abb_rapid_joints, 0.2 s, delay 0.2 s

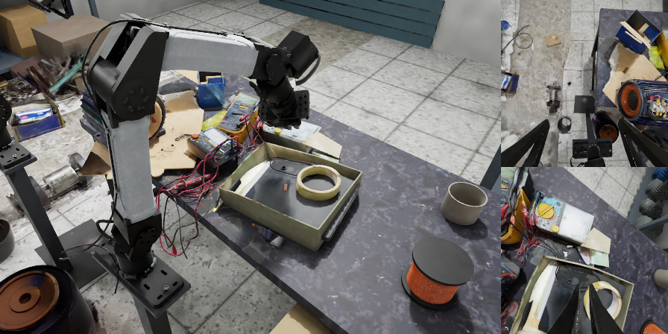R joints -11 96 76 -38 -8 -40, 425 -359 147, 54 4 -84, 44 -86 24, 15. L joints 12 78 97 -83 7 11, 279 341 293, 45 -2 -89, -1 -100 2, 95. Camera -205 -760 635, 59 50 -64, 64 -76 0
T_ROB_R: MoveAbsJ [-10.7,96.2,76.4,-38.4,-7.9,-39.9], vmax, fine, tool0;
T_ROB_R: g_MoveTo 14.6;
T_ROB_L: MoveAbsJ [12.2,77.6,96.6,-83.2,6.7,11.2], vmax, fine, tool0;
T_ROB_L: g_MoveTo 94.6;

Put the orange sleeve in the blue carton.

T_ROB_R: MoveAbsJ [-16.5,88.8,65.7,-37.9,-5.7,-45.0], vmax, fine, tool0;
T_ROB_R: g_MoveTo 18.6;
